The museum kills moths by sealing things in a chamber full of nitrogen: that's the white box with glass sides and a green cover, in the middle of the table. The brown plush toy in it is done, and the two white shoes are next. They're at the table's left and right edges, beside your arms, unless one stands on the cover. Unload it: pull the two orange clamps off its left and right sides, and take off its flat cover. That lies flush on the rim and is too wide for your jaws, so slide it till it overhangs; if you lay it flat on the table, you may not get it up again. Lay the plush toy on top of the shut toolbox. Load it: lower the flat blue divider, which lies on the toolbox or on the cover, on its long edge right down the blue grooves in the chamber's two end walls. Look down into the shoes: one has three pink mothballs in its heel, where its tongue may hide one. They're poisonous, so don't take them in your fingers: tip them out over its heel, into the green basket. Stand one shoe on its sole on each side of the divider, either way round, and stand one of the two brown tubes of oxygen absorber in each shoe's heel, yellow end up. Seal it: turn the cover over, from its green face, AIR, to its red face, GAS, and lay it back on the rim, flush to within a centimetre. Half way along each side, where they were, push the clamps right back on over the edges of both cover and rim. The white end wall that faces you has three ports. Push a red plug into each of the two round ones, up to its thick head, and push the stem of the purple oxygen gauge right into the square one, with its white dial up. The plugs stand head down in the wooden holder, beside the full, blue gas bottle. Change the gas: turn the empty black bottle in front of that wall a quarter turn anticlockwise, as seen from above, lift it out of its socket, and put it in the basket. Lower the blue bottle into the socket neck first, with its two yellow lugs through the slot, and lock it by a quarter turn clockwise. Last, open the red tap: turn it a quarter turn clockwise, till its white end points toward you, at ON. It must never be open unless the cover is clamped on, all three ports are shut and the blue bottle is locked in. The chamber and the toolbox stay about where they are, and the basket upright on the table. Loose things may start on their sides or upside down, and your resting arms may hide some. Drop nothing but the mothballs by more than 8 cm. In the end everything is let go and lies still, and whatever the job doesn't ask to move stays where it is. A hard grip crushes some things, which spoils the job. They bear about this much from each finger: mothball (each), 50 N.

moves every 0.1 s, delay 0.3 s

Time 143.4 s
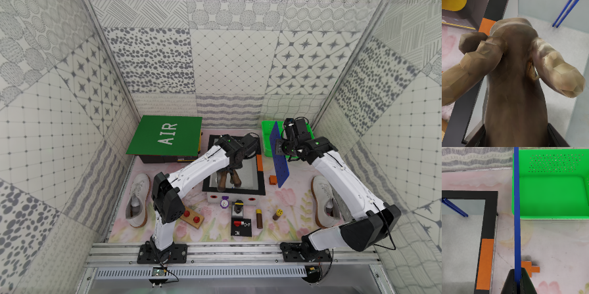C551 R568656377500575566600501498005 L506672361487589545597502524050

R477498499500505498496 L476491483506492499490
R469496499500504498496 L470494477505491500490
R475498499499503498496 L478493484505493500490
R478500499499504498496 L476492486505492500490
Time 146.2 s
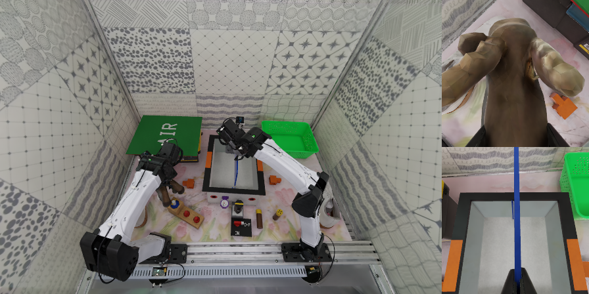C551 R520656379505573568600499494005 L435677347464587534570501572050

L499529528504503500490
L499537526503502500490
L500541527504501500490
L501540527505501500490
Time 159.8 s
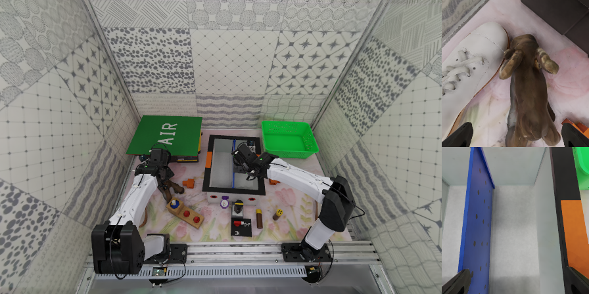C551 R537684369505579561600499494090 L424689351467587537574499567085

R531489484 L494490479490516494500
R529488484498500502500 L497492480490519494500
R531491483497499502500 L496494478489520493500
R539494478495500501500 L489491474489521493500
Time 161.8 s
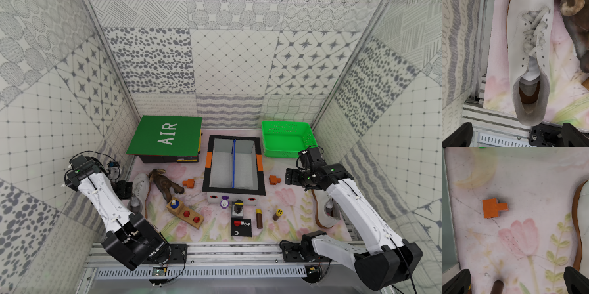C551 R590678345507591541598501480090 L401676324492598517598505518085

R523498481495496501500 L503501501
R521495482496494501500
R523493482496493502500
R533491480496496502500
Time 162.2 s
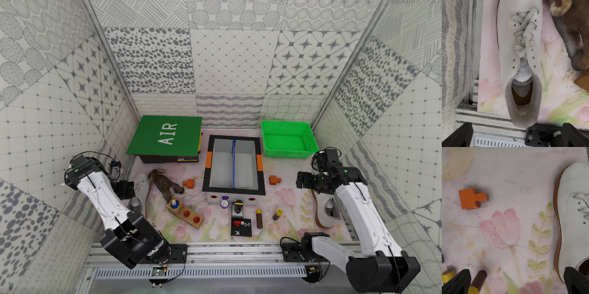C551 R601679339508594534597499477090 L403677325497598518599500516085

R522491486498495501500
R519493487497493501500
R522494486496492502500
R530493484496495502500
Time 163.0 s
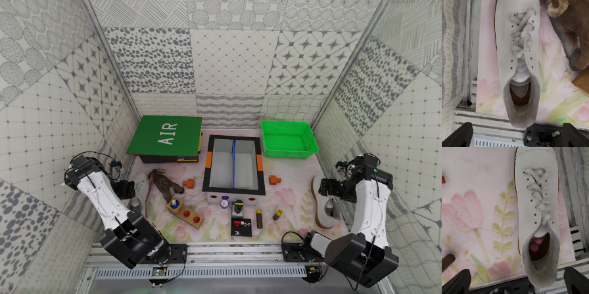C551 R621678329506597522597499475090 L403677325497598518599500516085

R513494494500496501500
R509494496500496501500
R506494497501496501500
R505494498501496501500
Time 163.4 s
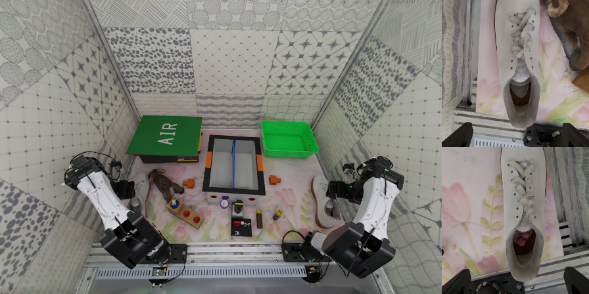C551 R627678326506598518597499477090 L403677325497598518599500516085

R505494498501497501500
R505494498
R505494498
R502494499
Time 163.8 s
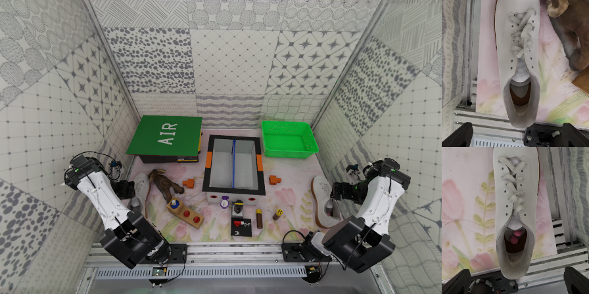C551 R630678325505598517597499478090 L403677325497598518599500516085

R499494501
R498494502
R498494502
R498494502
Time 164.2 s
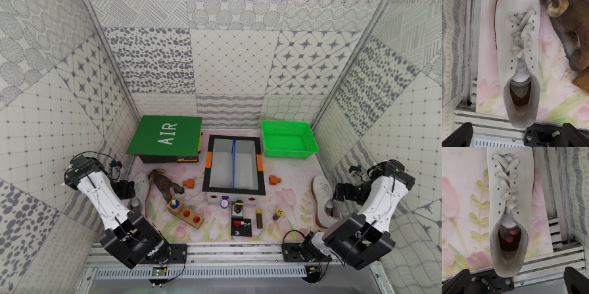C551 R632678324505599516598499478090 L403677325497598518599500516085

R497494502
R498495502
R498497501
R499499500
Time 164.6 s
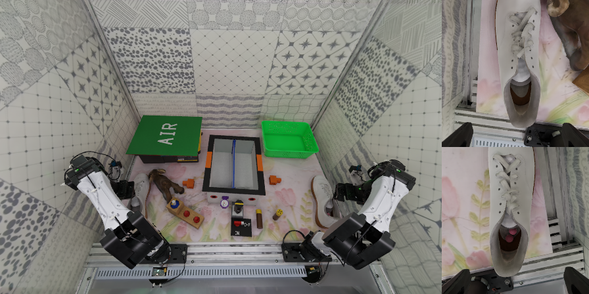C551 R632677324505598517598499479090 L403677325497598518599500516085

hold
hold
hold
R501512507494501501500
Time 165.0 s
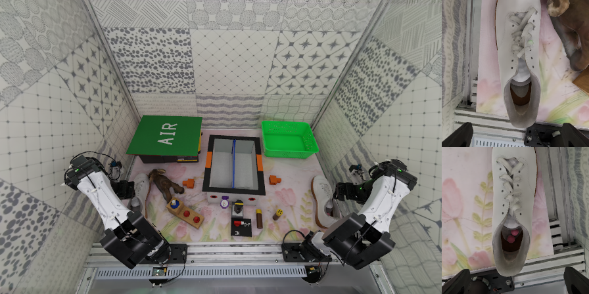C551 R631676324504598518598500480090 L403677325497598518599500516085

R502525515488501502500
R503532519484501503500
R506538521482502502500
R508538520482504500500
R508534519483504499500
R509535519483504499500
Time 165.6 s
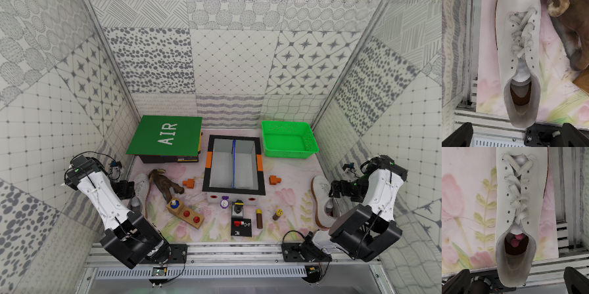C551 R631683329498600508598503483090 L403677325497598518599500516085

R509535518484504498500
R508534516485503498500
R505532508489502498500
R504527502493502497500
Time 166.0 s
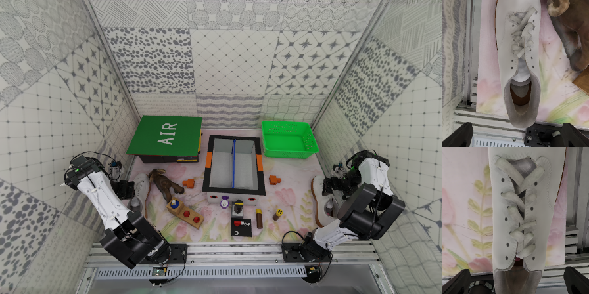C551 R631695335493599490598505481090 L403677325497598518599500516085

R503522497496502496500
R500519494496501497500
R499519493495501498500
R500518494496500498500
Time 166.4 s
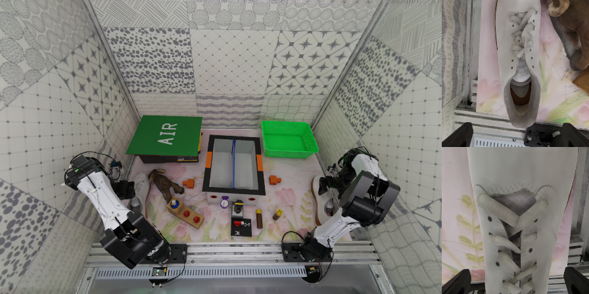C551 R633704339493598482598503479090 L403677325497598518599500516085

R499518493496500498500
R499518492495500499500
R499517492495500499500
R499517492495500499500
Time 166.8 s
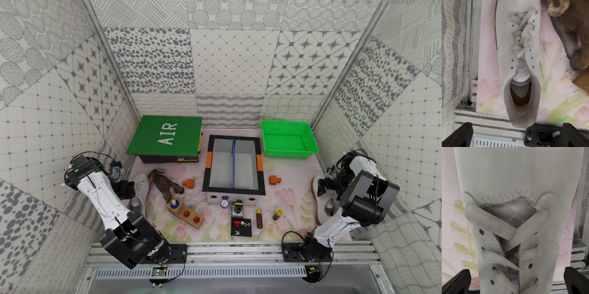C551 R633707339494598483598503479090 L403677325497598518599500516085

R498518491495500499500
R499515491495500499500
R499512492495500499500
R499509493495500499500
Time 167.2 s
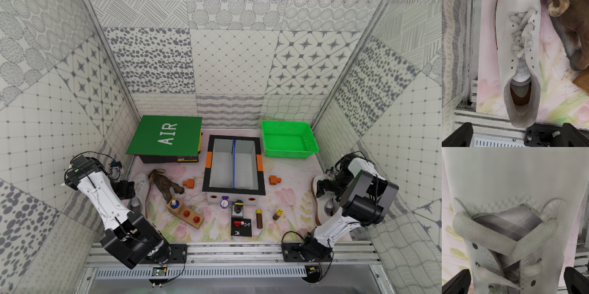C551 R633710338494598483598502479090 L403677325497598518599500516085

R498509492495500499500
R498508492494500499500
R499508491494500499500
R499507493495500499500
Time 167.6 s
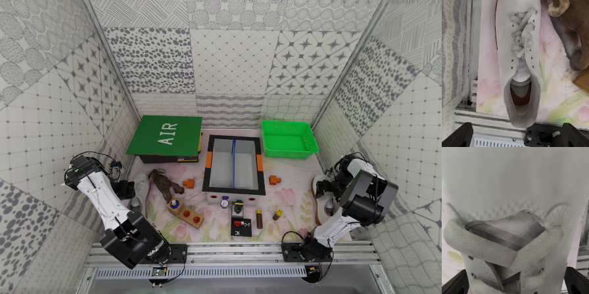C551 R633711338494598483598502479090 L403677325497598518599500516085

R498504495497500500500
R499501498
hold
R499500500500500500460
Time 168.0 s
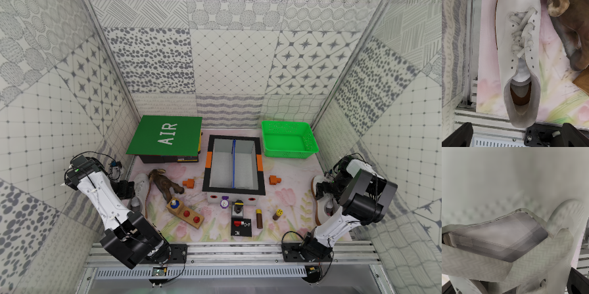C551 R633713336495598479598501479090 L403677325497598518599500516085

R499500501500500500460
R499500500500500500460
R499500500500500500460
R499500500500500500460
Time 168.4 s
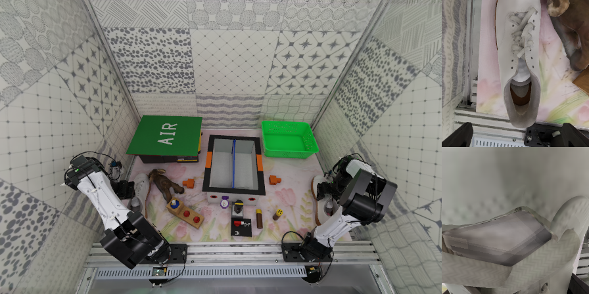C551 R633713336495598479598500479077 L403677325497598518599500516085

R499500500500500500460
hold
hold
hold
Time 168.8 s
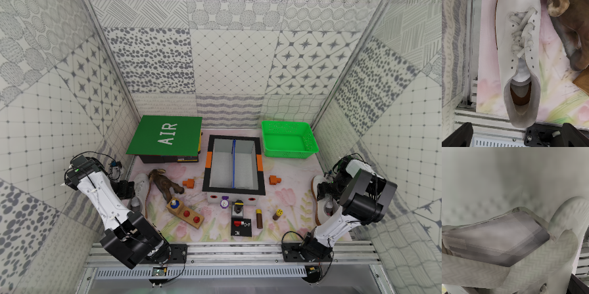C551 R633713336495598478598500479076 L403677325497598518599500516085

hold
R499485500
R499471500
R500453511504500499490
R503437523508499497490
R503429537514498495490
R501427543517498494490
R495431547519498495490
R493435550520498495490
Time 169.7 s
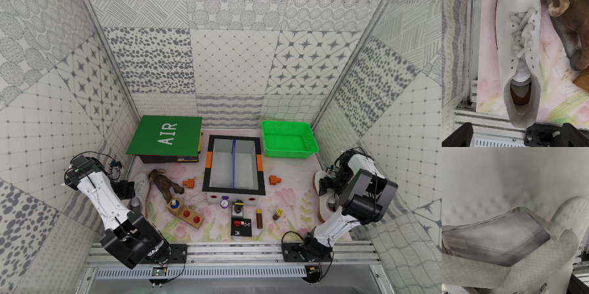C551 R634701343499598483598498480076 L403677325497598518599500516085

R490441554522498496490
R490447559523498496490
R489452564525498497490
R489452568528497497490
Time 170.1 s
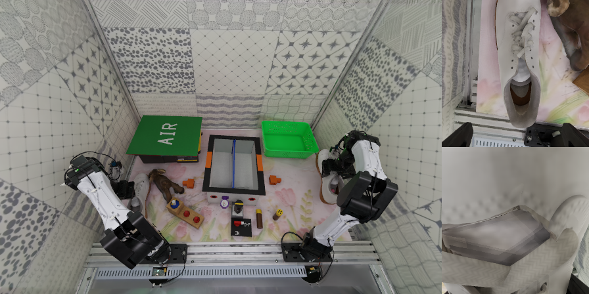C551 R632682359506600502599494484076 L403677325497598518599500516085

R491455564528497498490
R493457560529497498490
R495458558528498498490
R499463546524498498490
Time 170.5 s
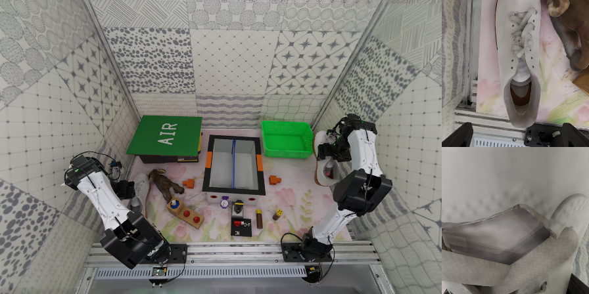C551 R628674374507598517599495487076 L403677325497598518599500516085

R498461550526498498490
R496459553528497499490
R494455560531496499490
R492452566533495499490
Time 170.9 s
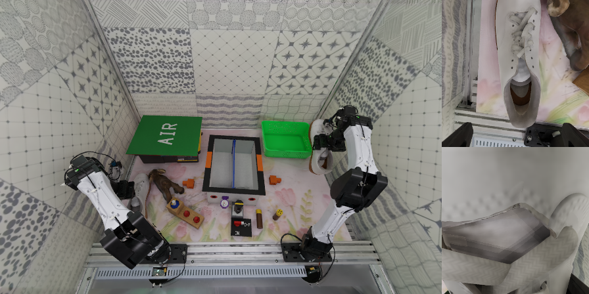C551 R624669385507595530599497489076 L403677325497598518599500516085

R491450568534495499490
R490449568534495499490
R495451555530496499490
R499452543526497499490
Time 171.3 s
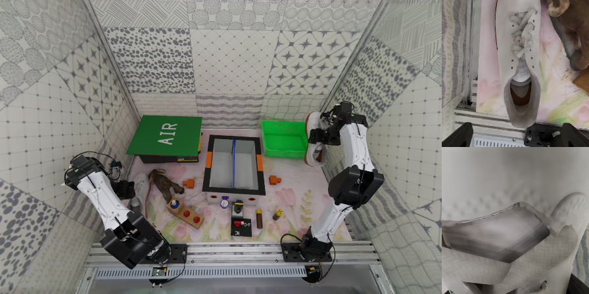C551 R620667397504590544600499492076 L403677325497598518599500516085

R497451545526497499490
R493450554528497499490
R488450564530496499490
R490452554528496499490
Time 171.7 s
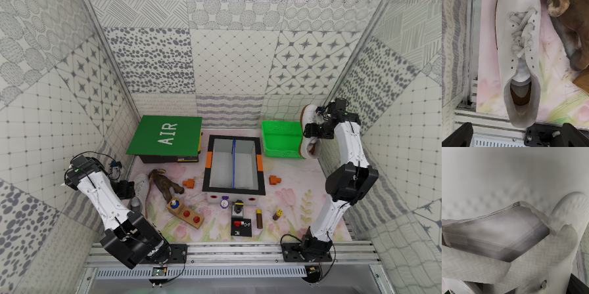C551 R618666406502586551600501494076 L403677325497598518599500516085

R494452542525497499490
R495455541525498499490
R491458549527499499490
R485463559528498499490
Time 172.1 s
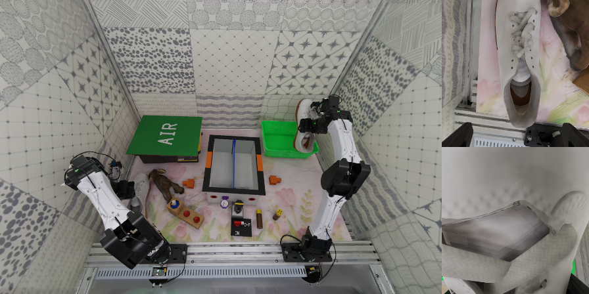C551 R613667417499582557600503498076 L403677325497598518599500516085

R488462552527498498490
R495456550533499498490
R504447549540501498490
R508440549547502498490
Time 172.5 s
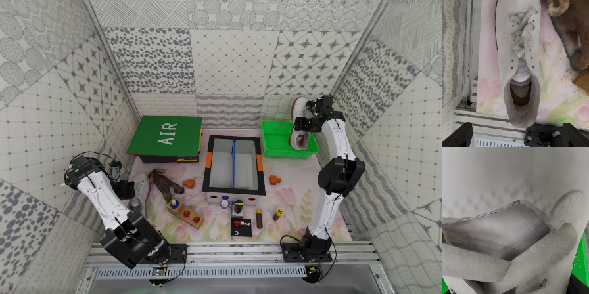C551 R607672425497579561600504500076 L403677325497598518599500516085

R509425540544501497490
R509405533542501497490
R509395528538500496490
R508400521534500497490
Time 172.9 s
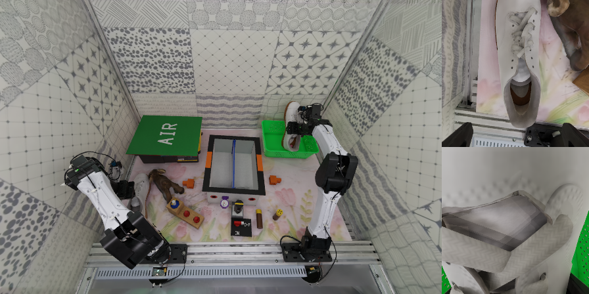C551 R606684431497575567600505499076 L403677325497598518599500516085

R507408516530500497490
R507413514528500497490
R505418513527499497490
R505429513524499498490
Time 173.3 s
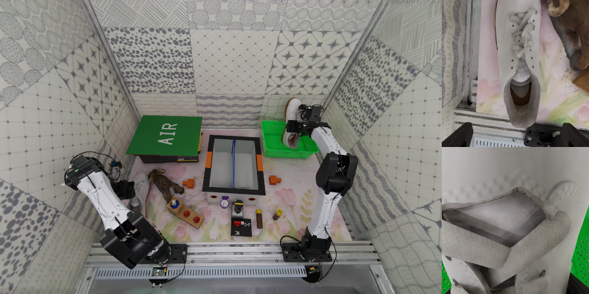C551 R606679435497566575600505499076 L403677325497598518599500516085

R505445519528500498490
R505466523530500498490
R504485524531501499490
R502496521531500499490
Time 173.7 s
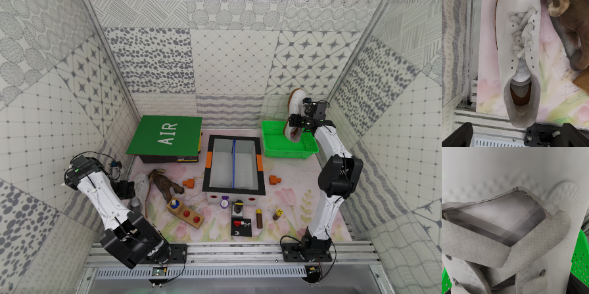C551 R607663437497552585600504501076 L403677325497598518599500516085

R502493519533500500490
R502480514536500499490
R503469511538501499490
R503466504537501499490
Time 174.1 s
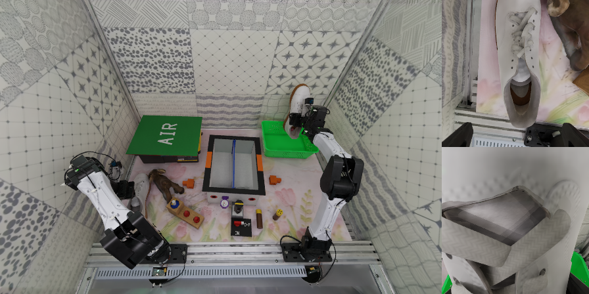C551 R607664440497535594600504501076 L403677325497598518599500516085

R503469498535501499490
R503474492533501500490
R504478489531501500490
R504481486530501500490
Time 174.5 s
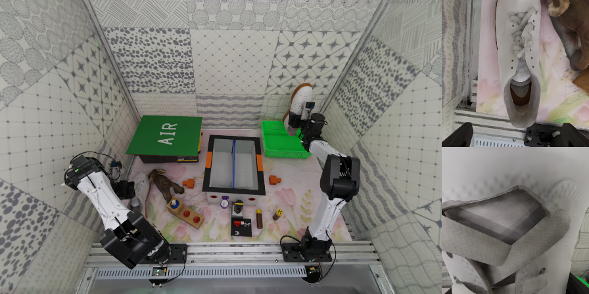C551 R607658441497504600600503503076 L403677325497598518599500516085

R504486485529502500490
R504493485528502501490
R504500485526502501490
R513508491517502509490
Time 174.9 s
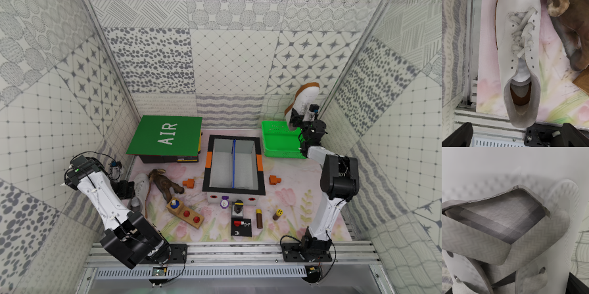C551 R607650437496480598600502504076 L403677325497598518599500516085

R522513497508502517490
R513516501502502508490
R503519503500504497490
R490520505499504487490
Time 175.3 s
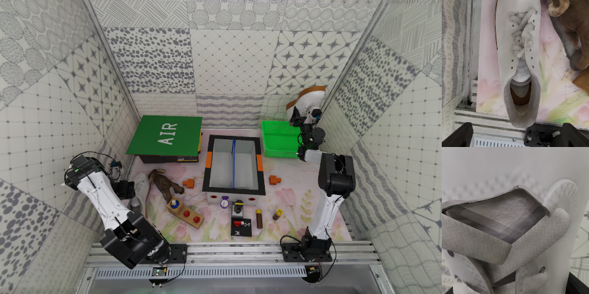C551 R607643433496458590600505507076 L403677325497598518599500516085

R484520505499504483490
R482520505499503482490
R485520505499502487490
R492520504500501495490
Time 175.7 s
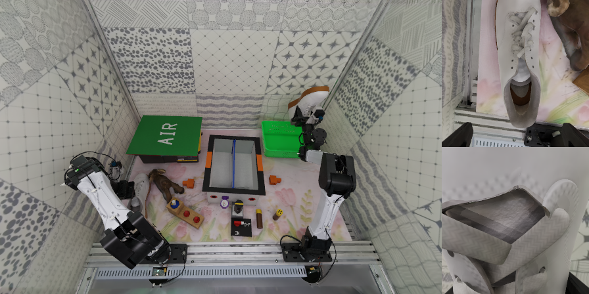C551 R608643433496457590600500505076 L403677325497598518599500516085

R500520503500502501490
R506520502501502506490
R509521502501502508490
R512523502500502510490
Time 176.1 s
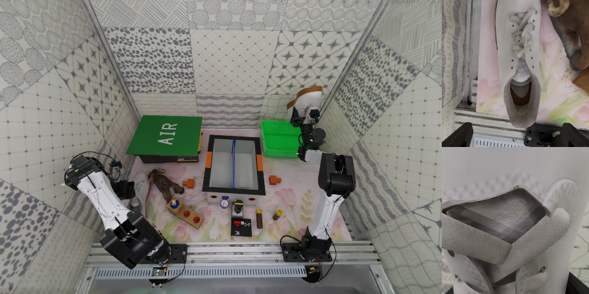C551 R605643433491456590599491505076 L403677325497598518599500516085

R513526503499503511490
R511529505498503510490
R511531506497504508490
R510532507497504506490
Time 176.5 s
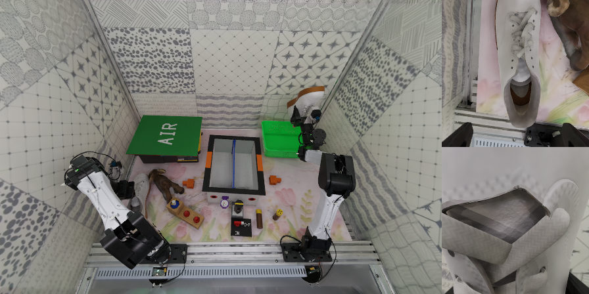C551 R605640431492453588600495507076 L403677325497598518599500516085

R509533507496504505490
R508534508496504504490
R508535508495504504490
R507533508495503503490
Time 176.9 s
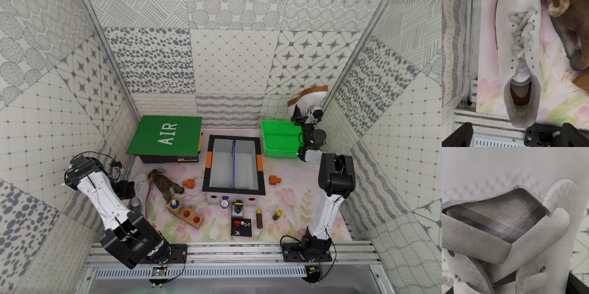C551 R606639431493451587600499507076 L403677325497598518599500516085

R505525507495502502490
R502510503
R500498499
R499493498
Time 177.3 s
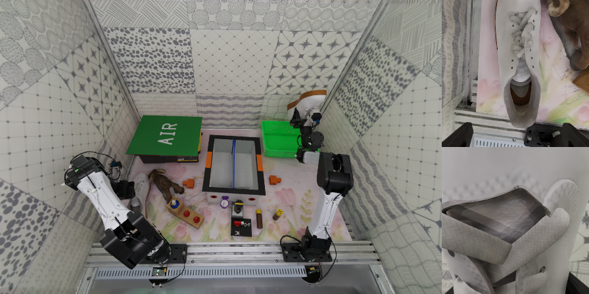C551 R607647433497454589600502504076 L403677325497598518599500516085

R498493498
R498493498
R498493498
R498494498
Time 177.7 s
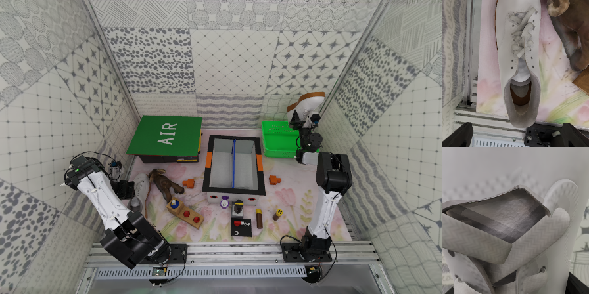C551 R608650433498456590600502503076 L403677325497598518599500516085

R498494498
R498494498
R498494498
R499494498
R499494498
R499494498
R499494499
R499494499
R499495499
R499495499
R500495499
R500496499
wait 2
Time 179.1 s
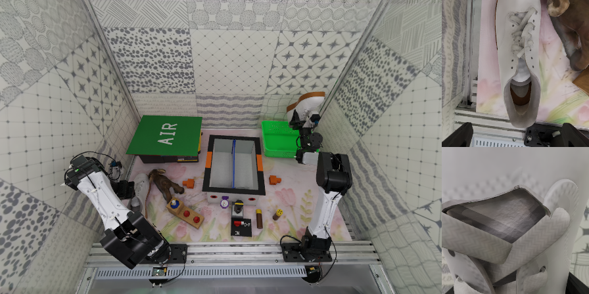C551 R608649433498455589600502504076 L403677325497598518599500516085

hold
hold
R500506507492500500490
R500510514484500500490
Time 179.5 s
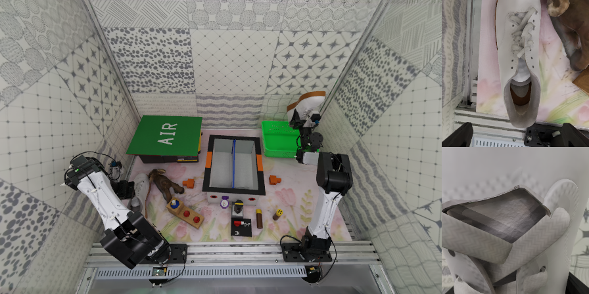C551 R608648433498455589600502504076 L403677325497598518599500516085

R500515520477500500490
R501519524473500500490
R501524526471501500490
R501531526469501500490
R501533522467500499490
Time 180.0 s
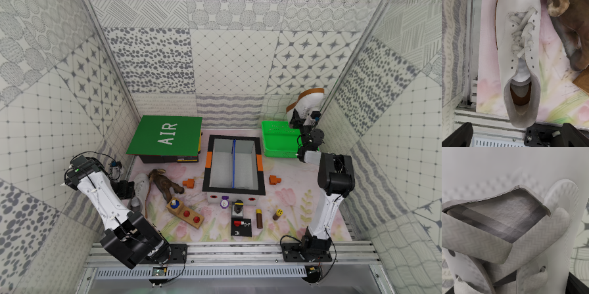C551 R608649435498465594600503504076 L403677325497598518599500516085

R500533518467500499490
R499526510467500499490
R499518503468500499490
R498509495469500499490
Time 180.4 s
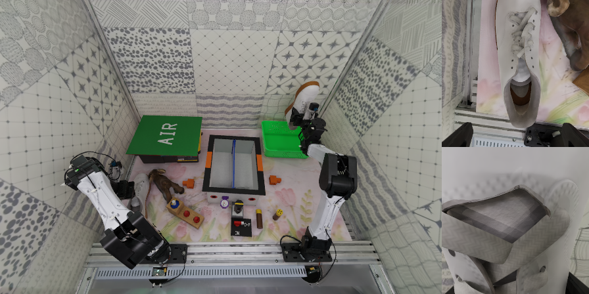C551 R609655443498495600600504502076 L403677325497598518599500516085

R498504488470500499490
R497499475470501500490
R496498464469501501490
R495501453470502501490
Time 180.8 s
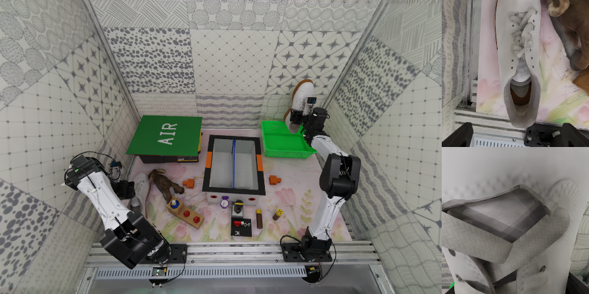C551 R609657444498523597600504501075 L403677325497598518599500516085

R495504448472502502490
R495508450475502502490
R495514451476502502490
R495518451476503502490
